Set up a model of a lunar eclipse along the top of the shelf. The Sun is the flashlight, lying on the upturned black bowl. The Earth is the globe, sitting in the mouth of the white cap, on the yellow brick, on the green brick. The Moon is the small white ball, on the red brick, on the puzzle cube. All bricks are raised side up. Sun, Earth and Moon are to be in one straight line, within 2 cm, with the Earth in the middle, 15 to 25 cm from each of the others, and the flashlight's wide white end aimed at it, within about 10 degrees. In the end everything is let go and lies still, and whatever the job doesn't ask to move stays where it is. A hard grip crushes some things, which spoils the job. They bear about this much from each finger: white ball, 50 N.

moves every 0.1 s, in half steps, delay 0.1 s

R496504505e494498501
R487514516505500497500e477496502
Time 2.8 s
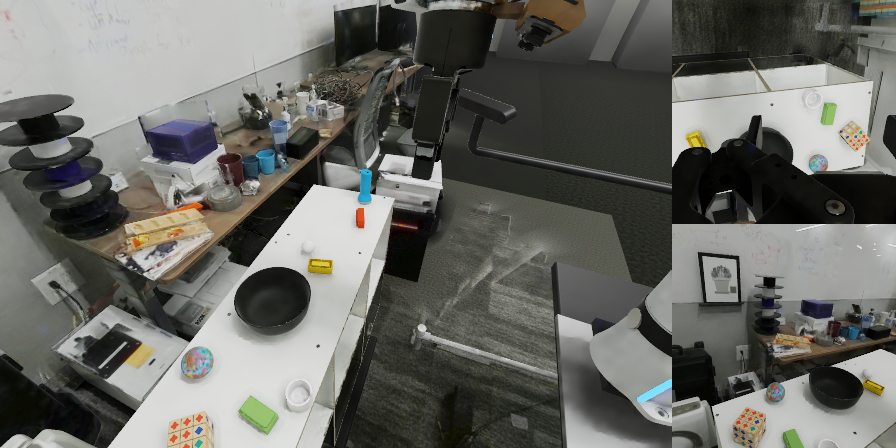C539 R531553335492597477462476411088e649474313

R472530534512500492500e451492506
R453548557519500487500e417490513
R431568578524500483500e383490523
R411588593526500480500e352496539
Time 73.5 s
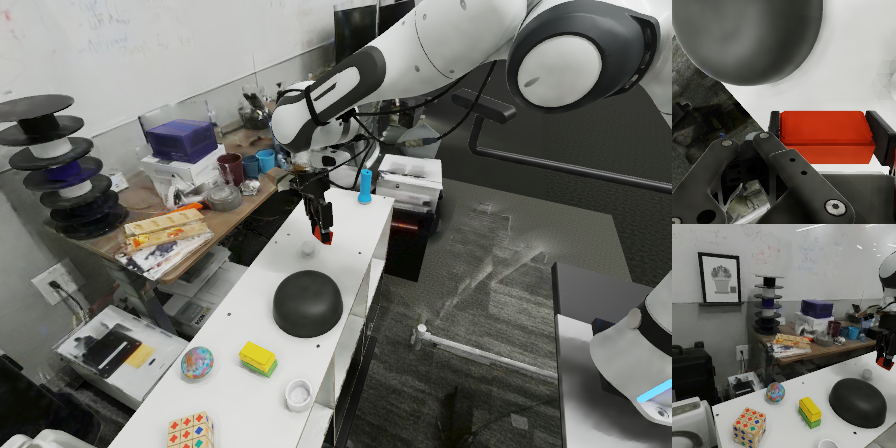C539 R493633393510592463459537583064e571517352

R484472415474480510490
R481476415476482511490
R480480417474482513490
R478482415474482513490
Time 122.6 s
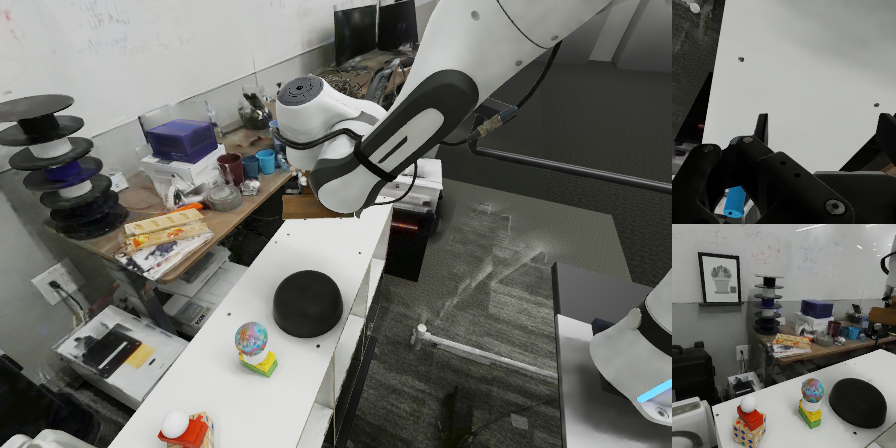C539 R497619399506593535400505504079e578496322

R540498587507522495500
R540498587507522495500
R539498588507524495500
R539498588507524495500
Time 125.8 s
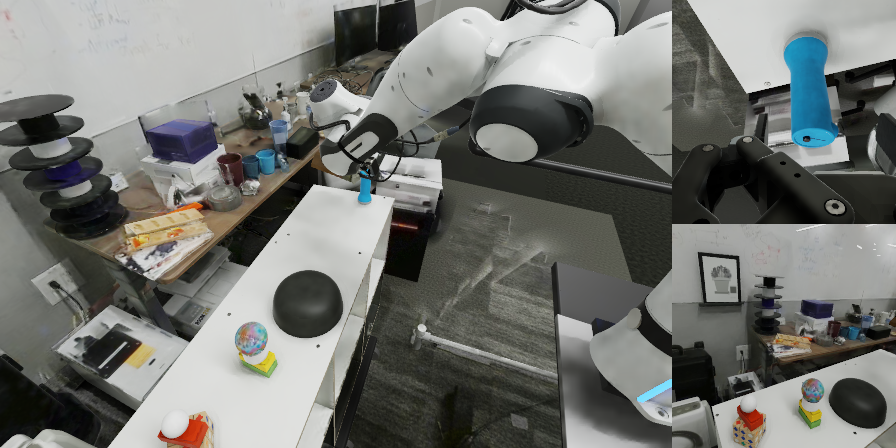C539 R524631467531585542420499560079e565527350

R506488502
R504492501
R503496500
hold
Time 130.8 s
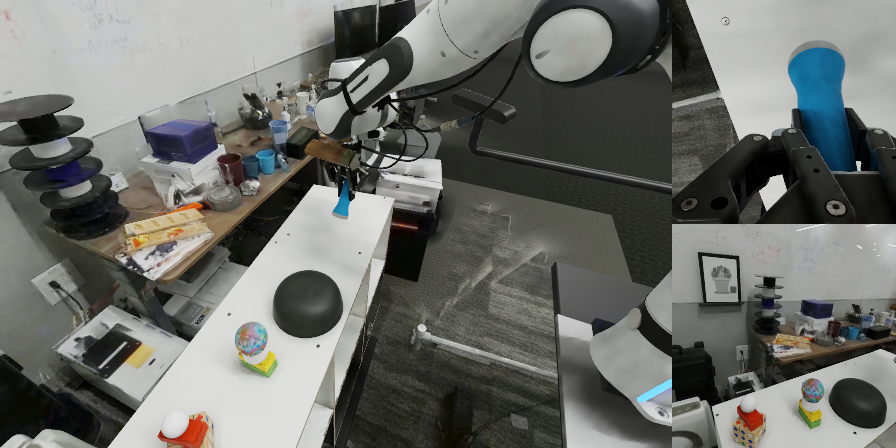C539 R509630432498600493418502558034e578509354

R485480382460498524490
R485484385460498524490
R485486385460498524490
R485488385460498524490
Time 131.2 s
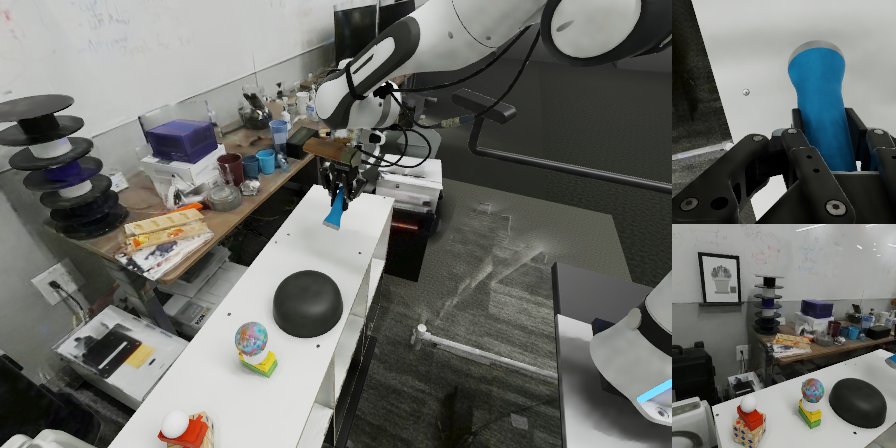C539 R504629418487596476418503557034e581506355

R485488385461498525490
R484488386461498525490
R484486386461498525490
R486486388461498525490
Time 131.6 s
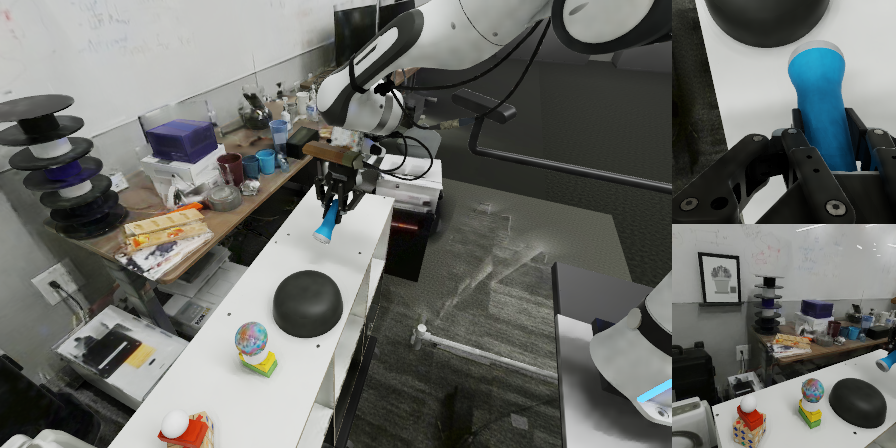C539 R500629405477589461417503555034e583505357

R484486389461498525490
R486490391461498525490
R485494392461498525490
R483502394463500524490
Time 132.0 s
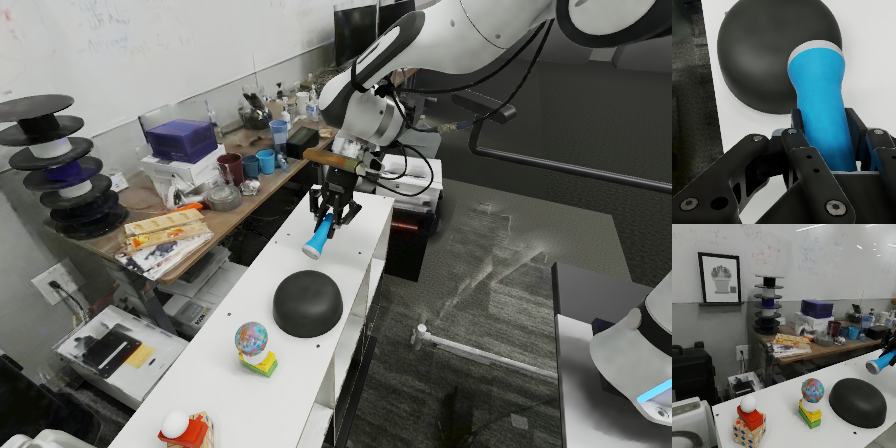C539 R494628389466576445416502554034e584505359

R483512401465500523490
R490514427473500517490
R492516437475500515490
R493514442477500515490
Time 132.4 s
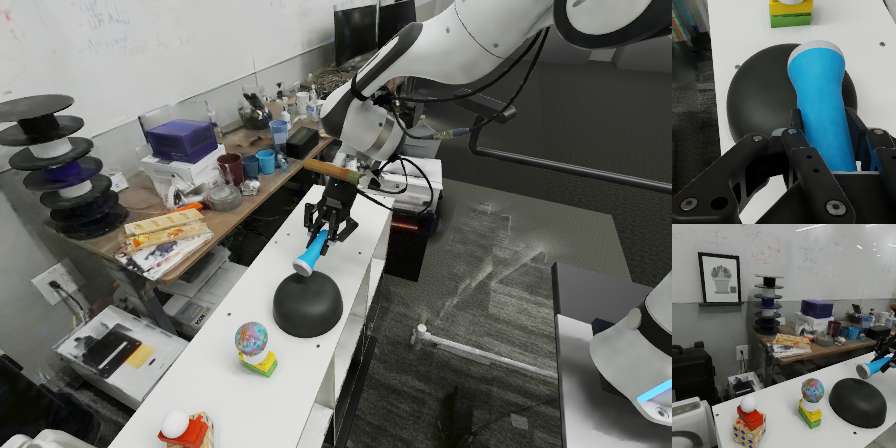C539 R491629378461566436415501553034e584507360

R493512445477502515490
R494512451480502512490
R499508463485502509490
R502506468487502507490
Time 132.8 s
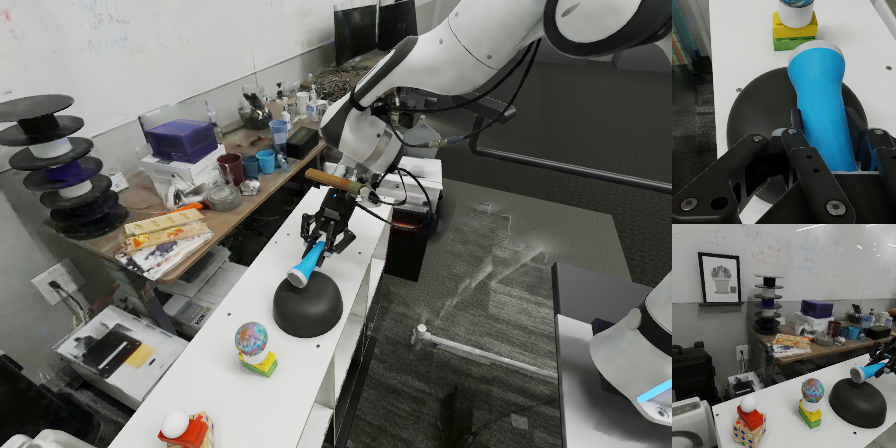C539 R489632372457558431415500553034e583510362

R501504470487502507490
R501504470487500507490
R501506470487500507490
R500506472487502507490
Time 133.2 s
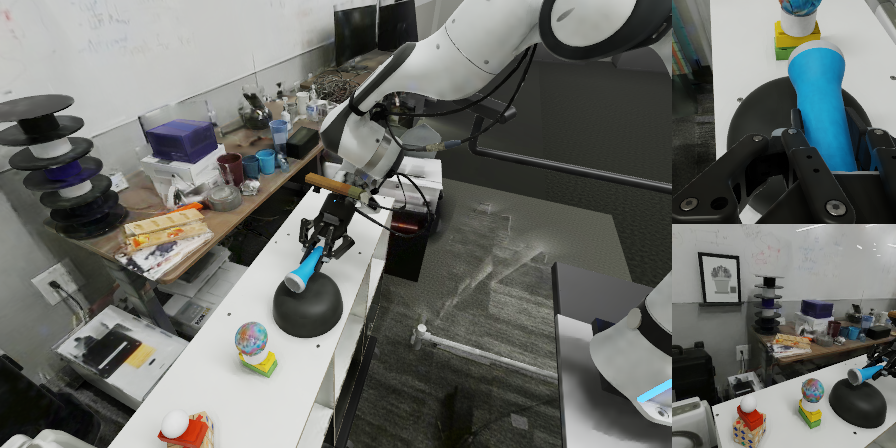C539 R488632369456555429415500552034e583511363

R499506473487502507490
R500504477488502506490
R502502481489502504490
R503500487492502504490
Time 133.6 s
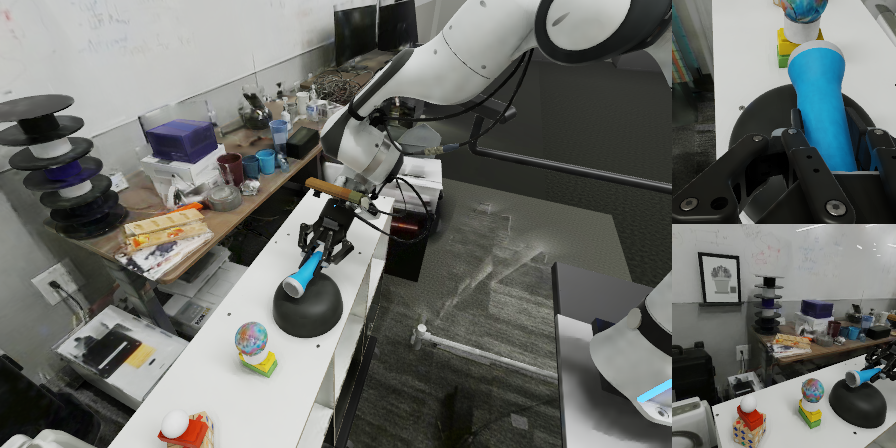C539 R488633367455552427415500552034e583512364

R503500490492502504490
R503498490492502504490
R503498490492502504490
R503502493495502503490
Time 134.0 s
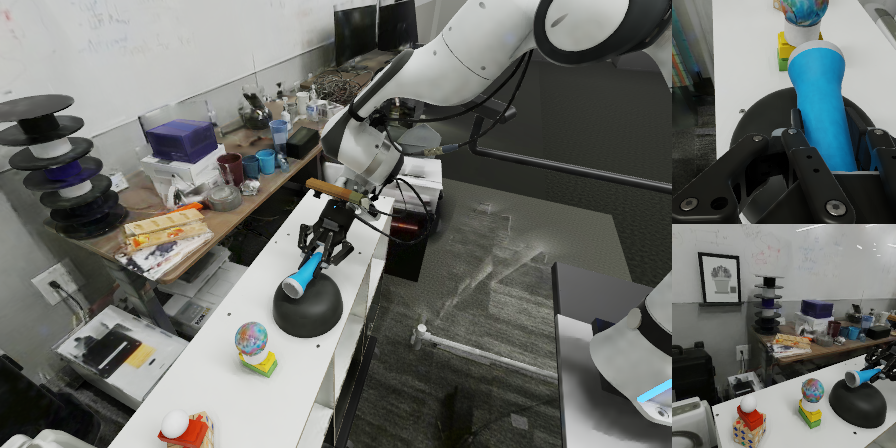C539 R487633366454550426415500553034e582513364

R505502494
R505502497
R505500497
R504498498
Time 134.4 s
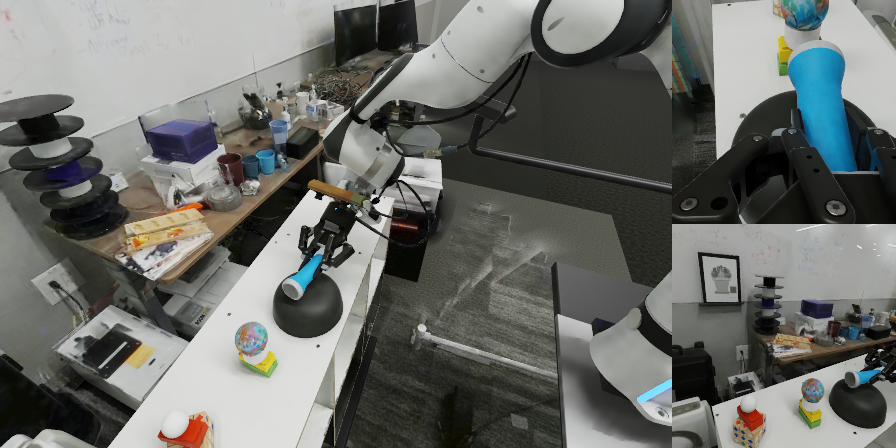C539 R488633365453548426415500553034e582513365

hold
hold
hold
hold
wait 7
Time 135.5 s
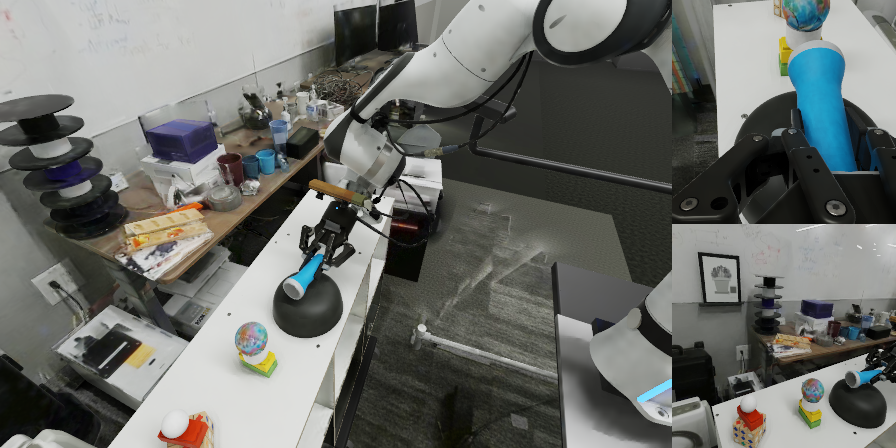C539 R488633365453548426415500553034e583513364

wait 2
R496512499
R493520499
R493528499
R492536501
R492538504
R491536505
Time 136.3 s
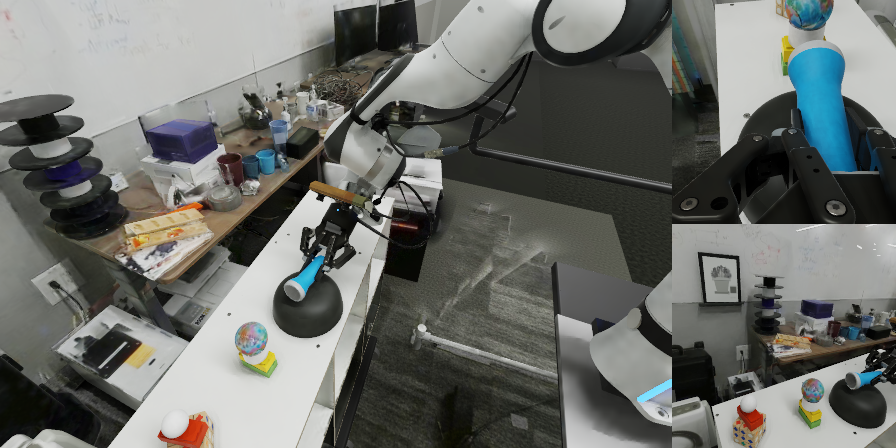C539 R489634364454548426415500553034e582513365

R487530507
R485524509
R482520509
R482520509
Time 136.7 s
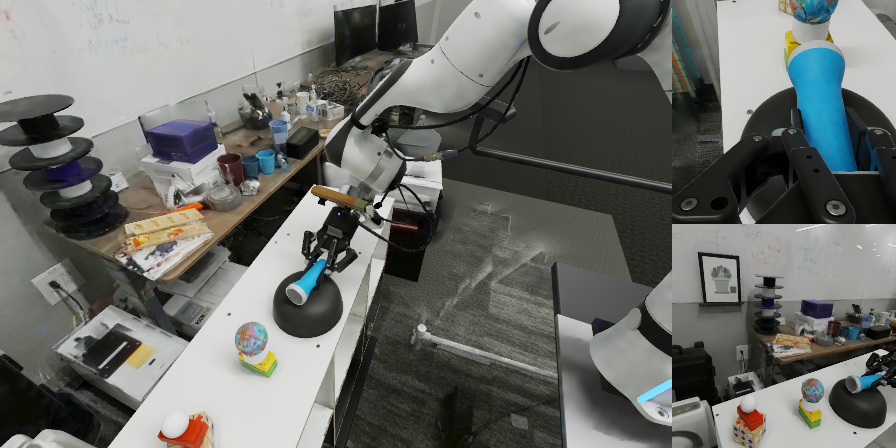C539 R489636364454548425415500553034e582514365

R482520509
R485518509
R488514506500500500514
R492508504
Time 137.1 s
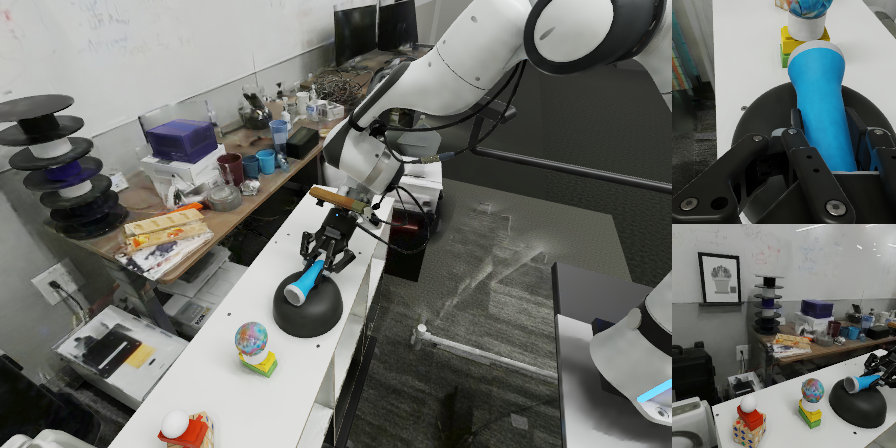C539 R488638365453548426415500553034e581515365

R496504502500500500530
R500502500498500499523
R515486510498500499514
R526470521
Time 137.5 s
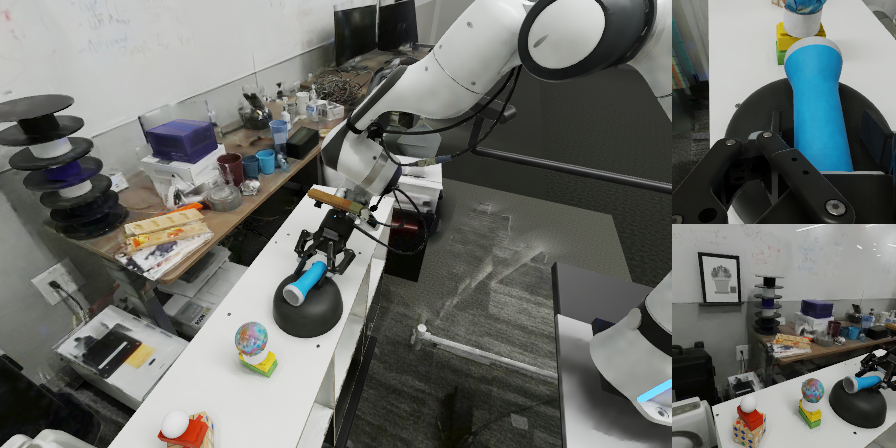C539 R487639365453548426415499553065e581517366

R540452533
R551434539500498497500
R556416535505498494523
R563408528509496489523
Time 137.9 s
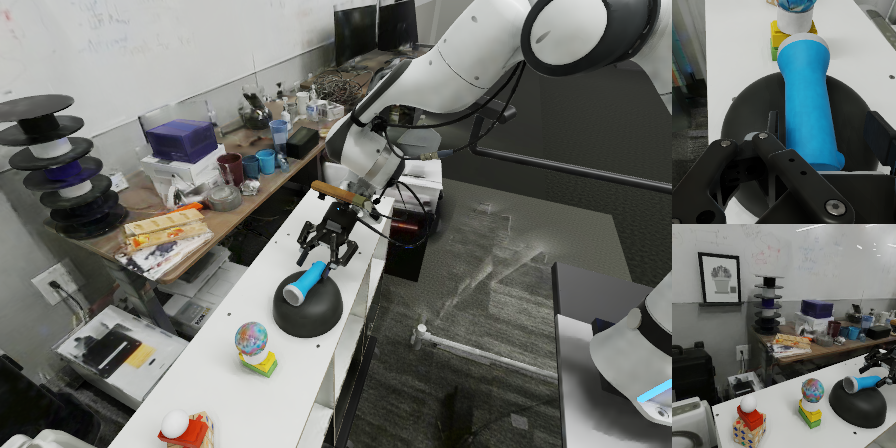C539 R489635371452549427416498554066e582515366

R561402514517496483521
R558400501522496476511
R557400497527498473500
R552404496533500472500
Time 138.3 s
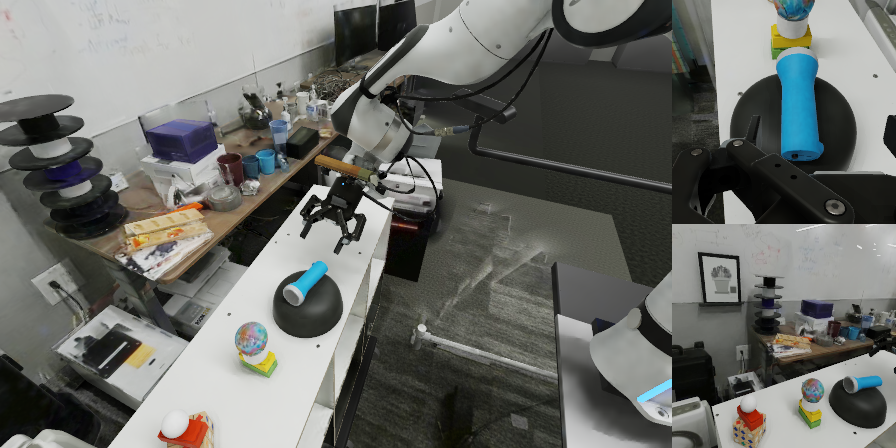C539 R493622377456558432415497553088e588504361

R552420493530500473500
R550434492526500477500
R548460492517502483500
R545482493510502488500
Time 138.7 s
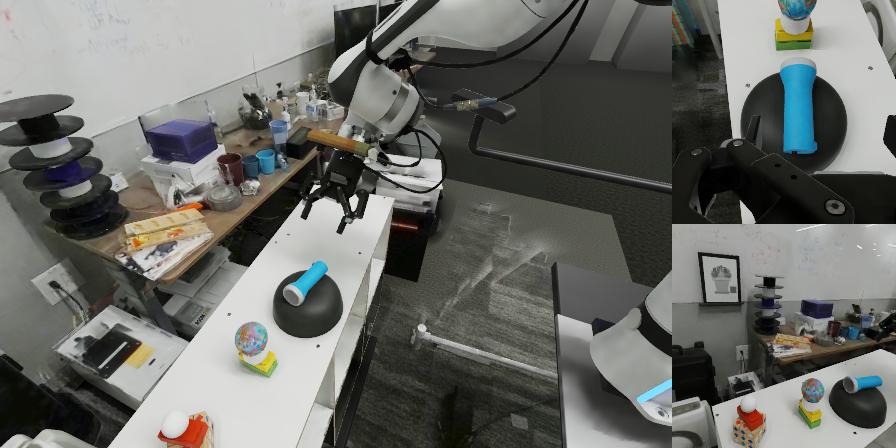C539 R494610378461570440415497552088e592495353

R542498493506502489500
R538504495503502490500
R533502494503500490500
R529500493502500491500
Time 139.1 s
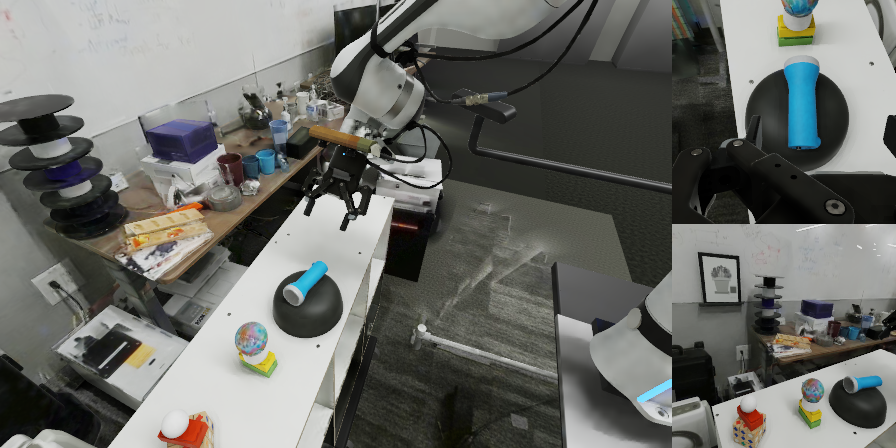C539 R496610378462571441415498553088e593493351

R523496493502500494500
R515494494
R511494496
R504496498
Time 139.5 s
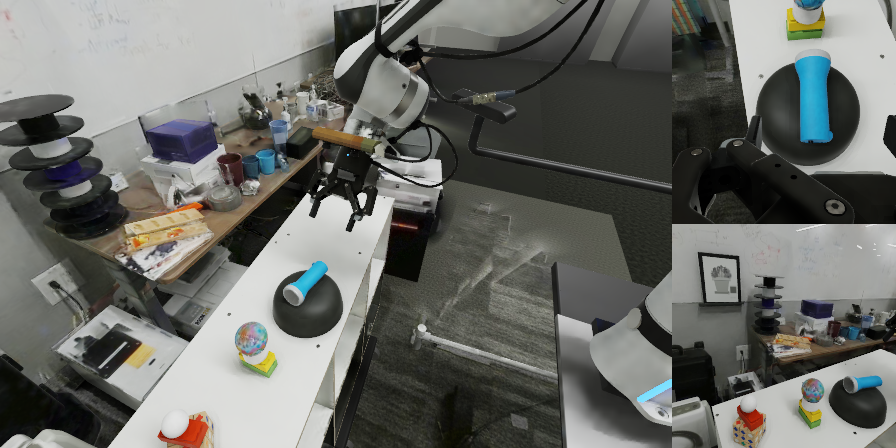C539 R499610377464573442415500553088e594491350

hold
hold
R497504500
R497504500
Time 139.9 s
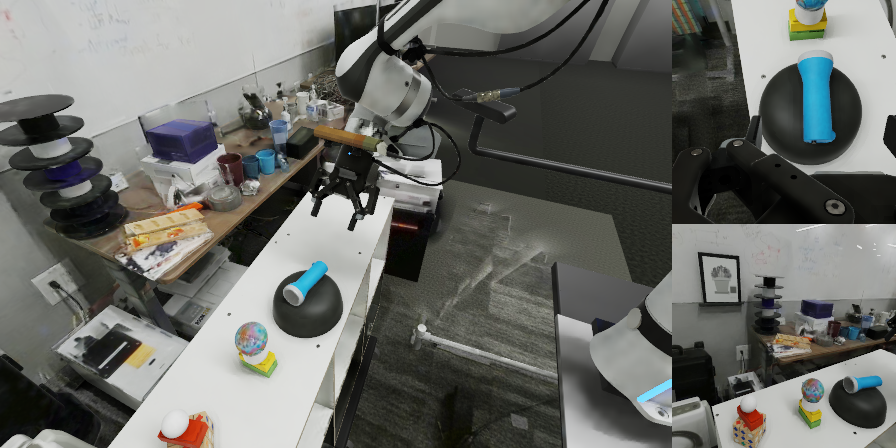C539 R500609377464573442415500553088e595490350

R496504502
R496504502
R497504503
R497504503
R497504503
R496504502
R496502502
R496502502
R496500502
R496498502
R496498502
R496498502
hold
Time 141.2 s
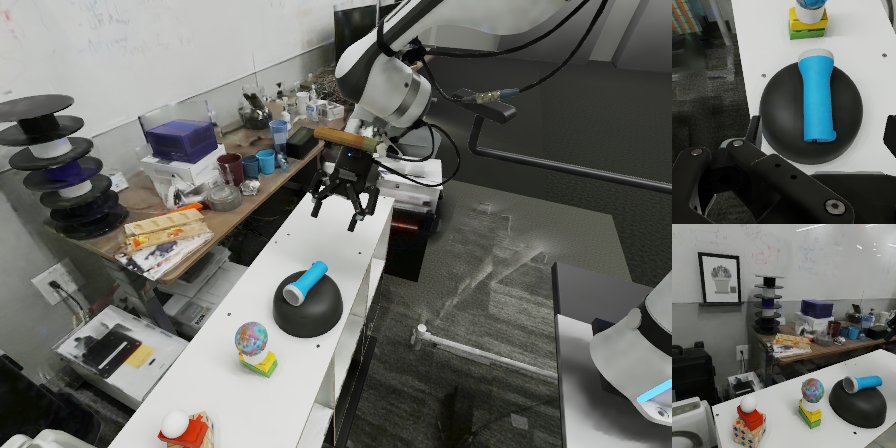C539 R499610377464573442415500553088e595491350

hold
hold
hold
hold
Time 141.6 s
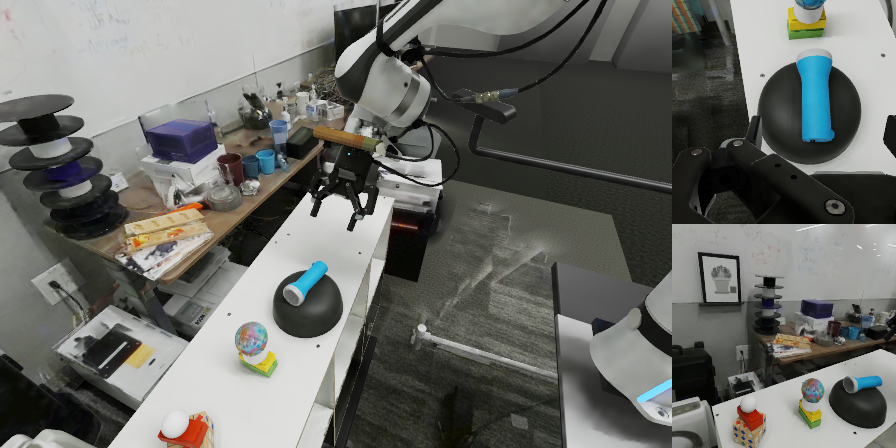C539 R499610377464573442415500553088e595491350

done
